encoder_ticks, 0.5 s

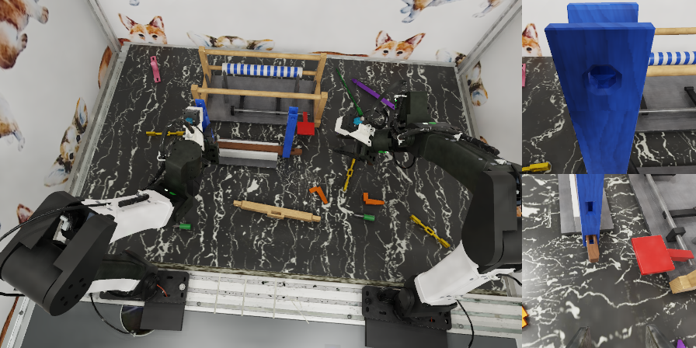R joints 10 103 63 -23 -46 -67, 376 -140 99, 23 76 -62, 97 -16 16, 37. L joints -27 82 22 44 -22 -8, 370 203 135, 96 -3 -27, -3 -100 1, 20. Camera -33 35 801, 40 3 -92, 8 -100 1
2162,3218,2765,1783,1521,1286,37,1745,2985,2295,2550,1799,1958,20

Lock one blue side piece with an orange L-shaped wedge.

2098,3148,2742,1573,1692,1138,37,1747,2985,2295,2549,1794,1960,0
